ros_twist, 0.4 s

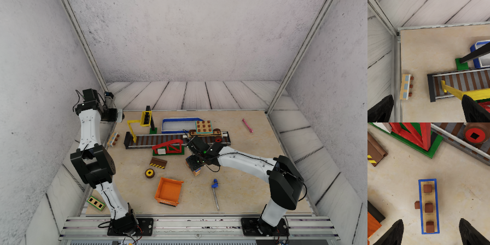R 280 2 112, 37 24 -90, 54 -84 1, 69. L 480 437 242, 61 -8 -79, -9 -100 2, 91. Camera -125 54 880, 66 1 -75, 0 -100 -1

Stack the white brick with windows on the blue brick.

right_twist: {linear: {x: 0.000, y: 0.000, z: -0.002}, angular: {x: 0.00, y: 0.01, z: -0.01}}
right_gripper: {position: 0.068}
left_twist: {linear: {x: -0.057, y: 0.130, z: -0.241}, angular: {x: 0.03, y: 0.27, z: -0.07}}
left_gripper: {position: 0.092}
